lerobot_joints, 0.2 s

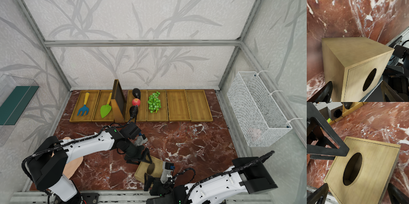R joints 101 68 26 -25 53 99, 91 -68 88, 73 40 -56, 7 -85 -52, 93. L joints -48 95 59 -35 37 -40, 155 -19 90, -28 -58 -76, -14 -76 63, 74. Camera -122 -61 886, 64 0 -77, -1 -100 0
{"right_j1.pos": 101.4, "right_j2.pos": 67.6, "right_j3.pos": 26.1, "right_j4.pos": -25.4, "right_j5.pos": 52.7, "right_j6.pos": 99.2, "right_grip.pos": 99, "left_j1.pos": -48.2, "left_j2.pos": 95.3, "left_j3.pos": 58.5, "left_j4.pos": -35.4, "left_j5.pos": 36.7, "left_j6.pos": -39.8, "left_grip.pos": 79}

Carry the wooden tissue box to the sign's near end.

{"right_j1.pos": 101.0, "right_j2.pos": 67.1, "right_j3.pos": 26.9, "right_j4.pos": -22.1, "right_j5.pos": 52.9, "right_j6.pos": 99.1, "right_grip.pos": 99, "left_j1.pos": -49.3, "left_j2.pos": 95.1, "left_j3.pos": 59.1, "left_j4.pos": -34.0, "left_j5.pos": 39.7, "left_j6.pos": -40.0, "left_grip.pos": 79}
